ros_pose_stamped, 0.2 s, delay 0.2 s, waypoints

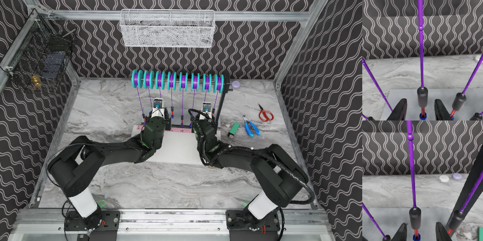R 393 -129 169, 97 -8 -23, -8 -100 1, 31. L 407 55 177, 98 -7 -21, -8 -100 -2, 32. Camera -138 -21 921, 55 -1 -83, 0 -100 1
right_pose: {position: {x: 0.3929, y: -0.1285, z: 0.1694}, orientation: {x: 0.783, y: -0.026, z: 0.621, w: 0.029}}
right_gripper: {position: 0.0312}
left_pose: {position: {x: 0.4065, y: 0.0551, z: 0.1773}, orientation: {x: 0.776, y: -0.036, z: 0.630, w: 0.017}}
left_gripper: {position: 0.0319}

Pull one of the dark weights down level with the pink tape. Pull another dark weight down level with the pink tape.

right_pose: {position: {x: 0.3985, y: -0.1245, z: 0.1809}, orientation: {x: 0.777, y: -0.027, z: 0.629, w: 0.019}}
right_gripper: {position: 0.0316}
left_pose: {position: {x: 0.4115, y: 0.0520, z: 0.1854}, orientation: {x: 0.773, y: -0.036, z: 0.632, w: 0.023}}
left_gripper: {position: 0.0315}
